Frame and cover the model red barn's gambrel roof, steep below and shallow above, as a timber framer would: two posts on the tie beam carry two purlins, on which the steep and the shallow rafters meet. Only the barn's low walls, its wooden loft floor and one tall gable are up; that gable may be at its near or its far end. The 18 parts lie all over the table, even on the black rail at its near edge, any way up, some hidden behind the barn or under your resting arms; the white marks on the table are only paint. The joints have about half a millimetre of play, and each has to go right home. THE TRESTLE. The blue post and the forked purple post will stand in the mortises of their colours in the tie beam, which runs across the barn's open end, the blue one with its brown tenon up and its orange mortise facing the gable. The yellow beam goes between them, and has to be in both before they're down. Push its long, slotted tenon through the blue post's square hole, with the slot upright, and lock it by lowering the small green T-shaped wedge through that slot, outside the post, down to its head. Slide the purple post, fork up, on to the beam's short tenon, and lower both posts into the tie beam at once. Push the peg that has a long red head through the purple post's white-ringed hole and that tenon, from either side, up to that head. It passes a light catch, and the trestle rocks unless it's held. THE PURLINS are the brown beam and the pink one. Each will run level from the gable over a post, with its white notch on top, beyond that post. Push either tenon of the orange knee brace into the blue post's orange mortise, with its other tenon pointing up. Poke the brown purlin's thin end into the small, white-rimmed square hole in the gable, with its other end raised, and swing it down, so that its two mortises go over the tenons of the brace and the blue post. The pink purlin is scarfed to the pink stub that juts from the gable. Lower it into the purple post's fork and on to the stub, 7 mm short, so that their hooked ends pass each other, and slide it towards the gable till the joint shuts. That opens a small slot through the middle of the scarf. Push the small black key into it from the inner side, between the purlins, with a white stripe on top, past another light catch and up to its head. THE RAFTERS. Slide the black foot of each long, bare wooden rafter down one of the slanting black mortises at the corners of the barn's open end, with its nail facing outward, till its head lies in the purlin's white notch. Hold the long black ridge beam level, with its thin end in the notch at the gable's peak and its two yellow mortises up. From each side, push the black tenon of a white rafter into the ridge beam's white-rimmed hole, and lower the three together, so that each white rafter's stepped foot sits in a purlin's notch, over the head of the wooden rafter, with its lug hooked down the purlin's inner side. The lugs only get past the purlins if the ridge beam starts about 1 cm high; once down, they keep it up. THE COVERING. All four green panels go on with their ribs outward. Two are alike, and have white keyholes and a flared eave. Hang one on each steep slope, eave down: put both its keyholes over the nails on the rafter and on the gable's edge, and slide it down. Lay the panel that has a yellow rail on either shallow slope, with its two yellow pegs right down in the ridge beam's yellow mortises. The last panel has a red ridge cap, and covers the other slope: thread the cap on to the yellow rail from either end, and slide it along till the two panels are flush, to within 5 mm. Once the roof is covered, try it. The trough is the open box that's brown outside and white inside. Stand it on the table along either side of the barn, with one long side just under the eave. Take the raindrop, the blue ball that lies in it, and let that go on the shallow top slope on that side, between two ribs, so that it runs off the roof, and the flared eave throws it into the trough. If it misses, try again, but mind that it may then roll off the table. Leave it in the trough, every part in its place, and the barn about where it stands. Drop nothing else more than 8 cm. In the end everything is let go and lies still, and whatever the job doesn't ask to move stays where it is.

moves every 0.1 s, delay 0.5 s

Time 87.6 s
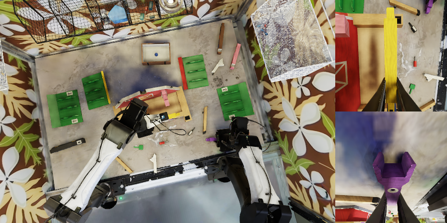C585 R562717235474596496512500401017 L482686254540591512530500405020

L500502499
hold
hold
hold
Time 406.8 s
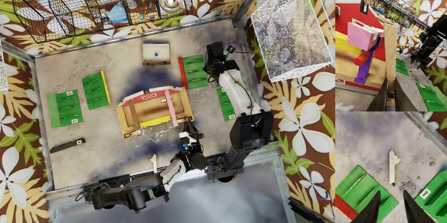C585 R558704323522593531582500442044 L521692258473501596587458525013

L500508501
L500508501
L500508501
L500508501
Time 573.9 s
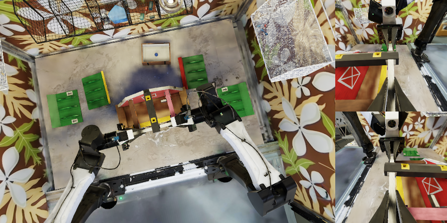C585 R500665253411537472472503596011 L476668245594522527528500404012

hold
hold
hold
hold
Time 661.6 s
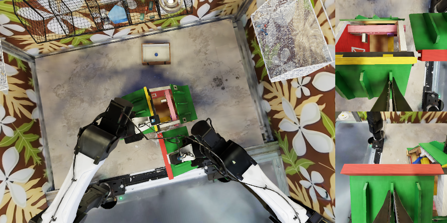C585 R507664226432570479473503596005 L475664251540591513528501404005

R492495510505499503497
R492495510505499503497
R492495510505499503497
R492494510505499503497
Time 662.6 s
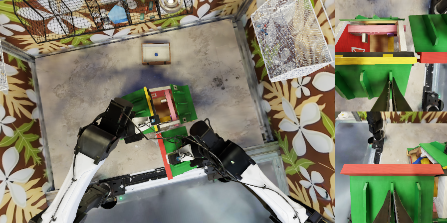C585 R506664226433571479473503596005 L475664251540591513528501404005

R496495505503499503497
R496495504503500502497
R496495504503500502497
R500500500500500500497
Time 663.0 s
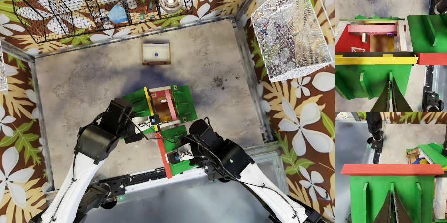C585 R505664227432570479472501596005 L475664251540591513528501404005

hold
hold
hold
R500500497
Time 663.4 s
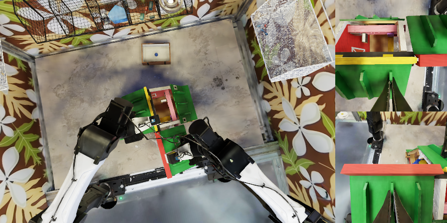C585 R505664227432570479471500596005 L475664251540591513528501404005

R500500495501501501497
R500499494
R501497495
R503500495
R506504493496501497497
R506506493496501496497
R506506493496501496497
R506506493496501496497
R506506494496501496497
R506506494496501496497
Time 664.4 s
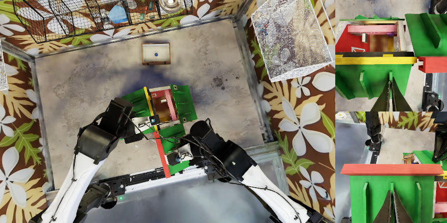C585 R504661228429568483472495596005 L475664251540591513528501404005

R506506493496501496497
R506506493496501496497
R506506494496501496497
R506506494496501496497
R505505495497500497497
R503503496498500498497
R502502497
R501501498
hold
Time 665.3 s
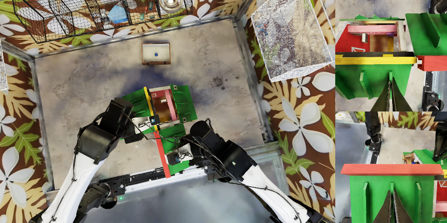C585 R504661228429569483473496596005 L475664251540591513528501404005

hold
hold
hold
hold
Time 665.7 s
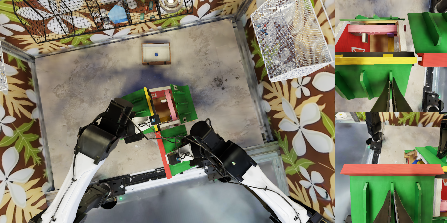C585 R505662227431570482473499596005 L475664251540591513528501404005

R499502500
R499502501
R499502501
R499502502
R498502503499500499497
R498502503
R498502503
R498500503
R499499503
R499499503
R499498502
R499498501
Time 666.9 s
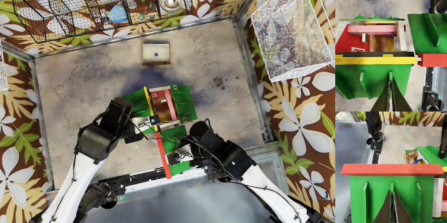C585 R505663227431570481473500596005 L475664251540591513528501404005

R499498501
R499498501
R499498501
R499499501
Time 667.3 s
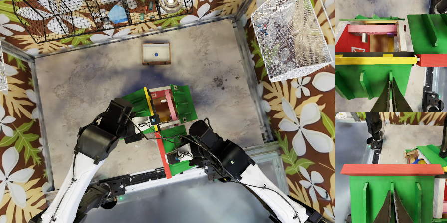C585 R505663227432570481473500596005 L475664251540591513528501404005

R499499501
R499499501
R499499501
R499499501
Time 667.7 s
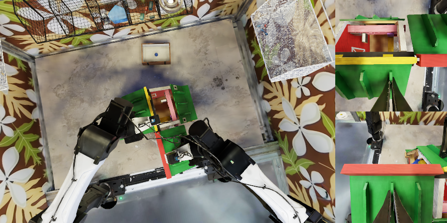C585 R505663227432571480473501596005 L475664251540591513528501404005

R499499501
R499499501
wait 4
R501500498
R501500498
R501500498
R501500498
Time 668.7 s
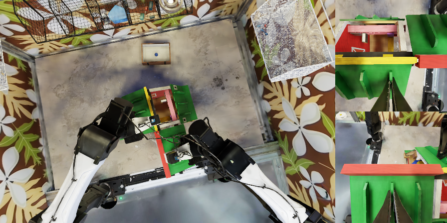C585 R504663227431570481473499596005 L475664251540591513528501404005

R501500498
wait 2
R501500500
hold
R501500501500501500497
hold
R501500502
R501500502
R501500502
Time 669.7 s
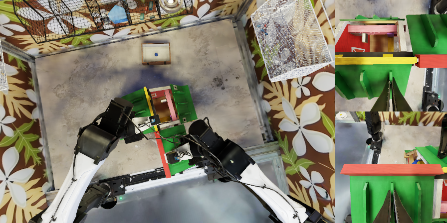C585 R505663227431570481473500596005 L475664251540591513528501404005

hold
hold
hold
hold
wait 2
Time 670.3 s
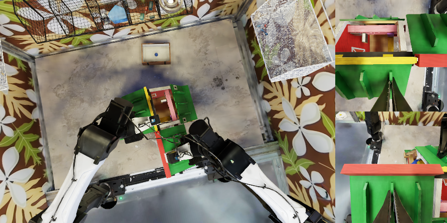C585 R505663228431570481473500596005 L475664251540591513528501404005

R499500499
R499500498
R498499499
R498499499
R499499500
hold
R499498501
R498498501
R498498501
R498499501
R498500502
R498500502
R498500503
R498500503
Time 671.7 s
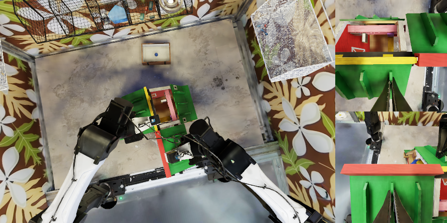C585 R505662228431570481473500596005 L475664251540591513528501404005

R499501503
R499501503
R499501503
R499501502
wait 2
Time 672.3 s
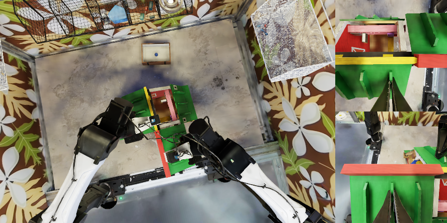C585 R505662228431570481473500596005 L475664251540591513528501404005

hold
R500501502
R500502503501499502497
R500502504
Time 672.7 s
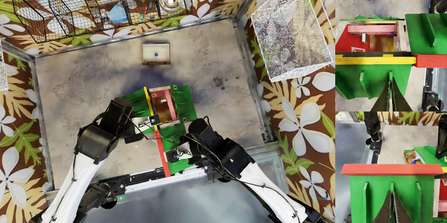C585 R504662228431570481473500596005 L475664251540591513528501404005

R500503504
R499502504
R498502504
R498502505
R499501505
R499501506
R498500506
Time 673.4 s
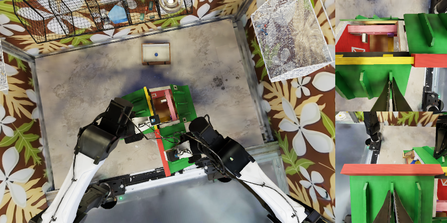C585 R504662229431570481473500596005 L475664251540591513528501404005

R498500506
R498500507500498500497
R498500507
R498500507
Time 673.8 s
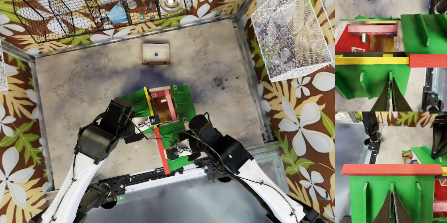C585 R504662231430569482473499596005 L475664251540591513528501404005

R499500504
R499500503
R499500504
R499500503
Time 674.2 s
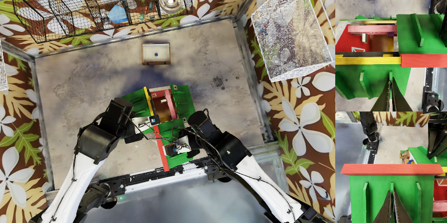C585 R503662234430569482473498596005 L475664251540591513528501404005

R499500503
R499500503
R499500503
R499500504498500500497
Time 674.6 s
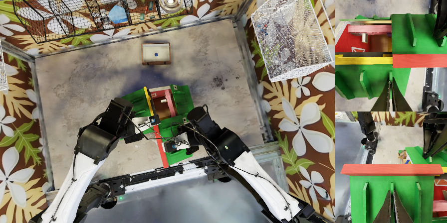C585 R502662237430570482473498596005 L475664251540591513528502404005

R499500504
R499500503
hold
hold
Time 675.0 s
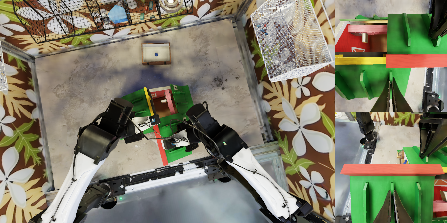C585 R501663239430570482473497596005 L475664251540591513528502404005

R501500498
R501500498
R501500498
R501500498
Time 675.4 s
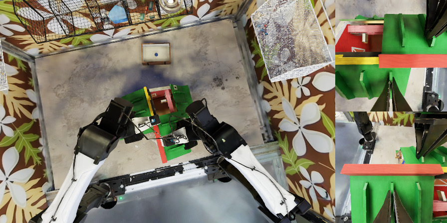C585 R501662241430570482473498596005 L475664251540591513528502404005

R501500498
R501501498
hold
hold
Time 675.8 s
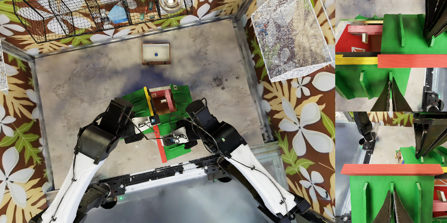C585 R501662241430569482473498596005 L475664251540591513528502404005

hold
L500500500500500500524
L500500500500500500524
L500500500500500500518
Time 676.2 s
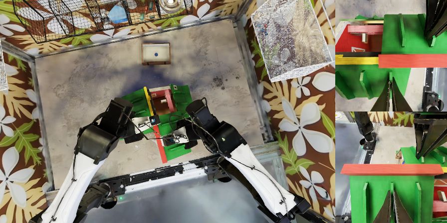C585 R501662241430569481473499596005 L475664251540591513528502404005

hold
hold
hold
L497494500
L494488499
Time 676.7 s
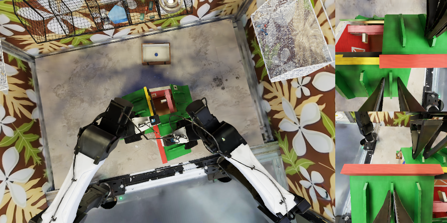C585 R501662241430569481473499596005 L475664251540591513528501404027

L488479496
L483472495
L473471490
L467471484
L473476483501503499500
L472477481502504498500
L474480482502504498500
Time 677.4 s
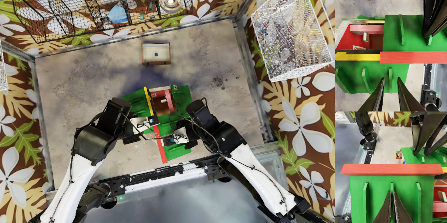C585 R501662241430569481473499596005 L474661251540591513529501404027

L472483483502504498500
L478488485501504499500
L483492485501505499500
L486495486500505499500
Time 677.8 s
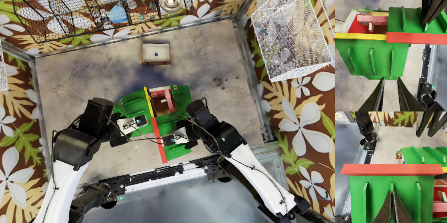C585 R501662241430569481473499596005 L464656249538592513532500405027

L487496488500504498500
L489495489500503498500
L491495489501503498500
L492495490501503498500
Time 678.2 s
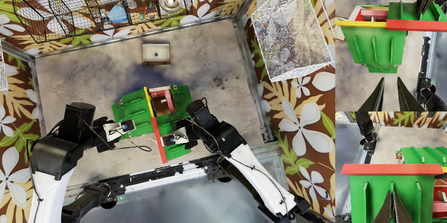C585 R501662241430569481473499596005 L456651246538591514532502405027

L492496490501503498500
L492496491501503498500
L495496491500503498500
L498496492500503498500
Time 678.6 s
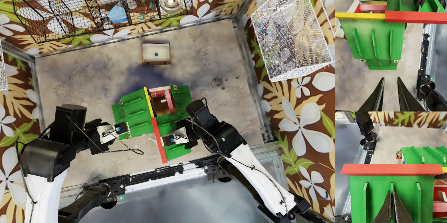C585 R501662241430569481473499596005 L452651244538591514531501405027

L501496493501503498500
L501496494501503498500
L501496494501502498500
L501496494
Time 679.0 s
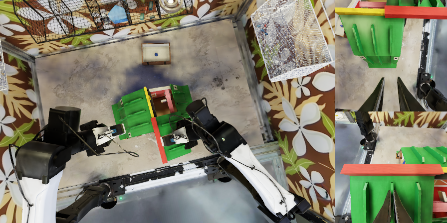C585 R501662241430569481473499596005 L449651243539591514531501405027

L501496495
L500497497
hold
hold
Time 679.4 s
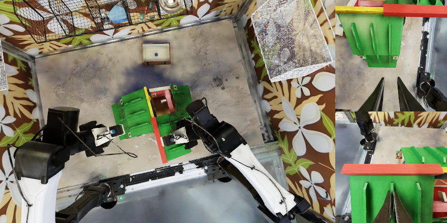C585 R501662241430569481472499596005 L448651242539591513530501405027

hold
hold
R500500501
R499500503500499500497
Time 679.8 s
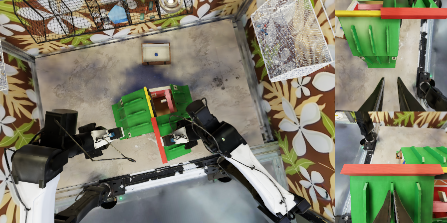C585 R501662241430569481472499596005 L449650241541590513528501404027

R498500506
R498500509
R497499509
R497499511
R496499513
R495500515
R500500500500500500497
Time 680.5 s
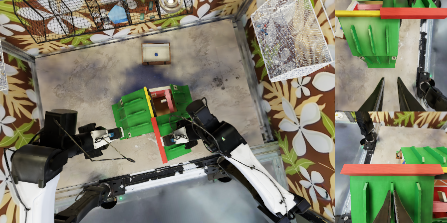C585 R501663241430569481472498596005 L449650241541590513528501404027

R500500500
hold
hold
hold
